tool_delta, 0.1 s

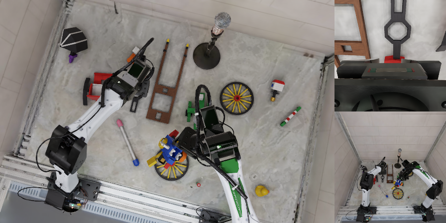R 40 909 11, -54 84 -4, -75 -46 48, 32. L -108 1073 253, 13 94 30, -97 6 25, 38. Camera 1139, 0 99 13, 100 0 0

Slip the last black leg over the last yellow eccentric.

R502497500501501501487 L502511512495502499499
